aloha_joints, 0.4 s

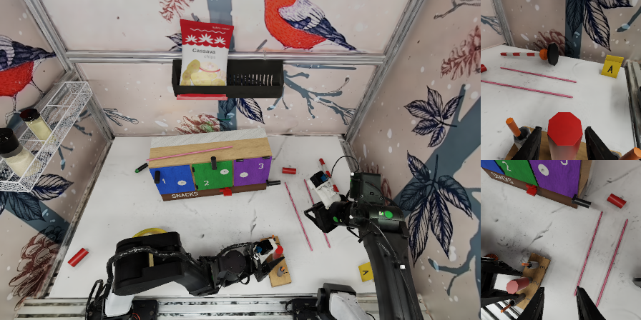R joints -7 54 60 -66 -27 -30, 224 -255 232, 49 40 -77, 53 -84 -10, 30. L joints -76 115 39 66 -11 -2, 151 -160 97, 42 -88 -19, -90 -43 -1, 41. Camera -116 -31 883, 63 -2 -77, -1 -100 2
[-1.319, 2.007, 0.683, 1.146, -0.185, -0.031, 0.45, -0.118, 0.936, 1.053, -1.148, -0.475, -0.516, 0.33]

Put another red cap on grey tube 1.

[-1.325, 1.847, 0.575, 1.091, -0.194, -0.019, 0.47, -0.118, 0.936, 1.053, -1.148, -0.475, -0.516, 0.34]
